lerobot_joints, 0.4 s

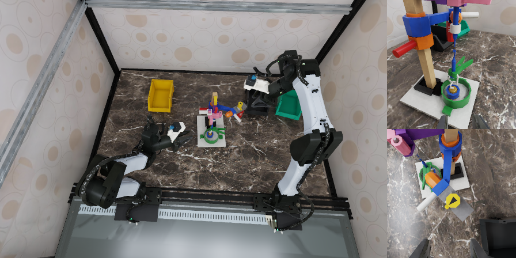R joints 8 109 120 -92 -31 -71, 357 -171 272, 8 53 -84, 99 -16 0, 40. L joints -21 73 13 42 42 12, 253 95 143, 44 -87 -23, -89 -45 0, 26. Camera -156 48 978, 46 3 -89, 5 -100 0
{"right_j1.pos": 8.2, "right_j2.pos": 108.6, "right_j3.pos": 120.5, "right_j4.pos": -91.6, "right_j5.pos": -30.8, "right_j6.pos": -70.9, "right_grip.pos": 42, "left_j1.pos": -20.8, "left_j2.pos": 72.9, "left_j3.pos": 13.4, "left_j4.pos": 41.8, "left_j5.pos": 42.4, "left_j6.pos": 12.3, "left_grip.pos": 28}

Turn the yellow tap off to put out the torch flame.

{"done": true}
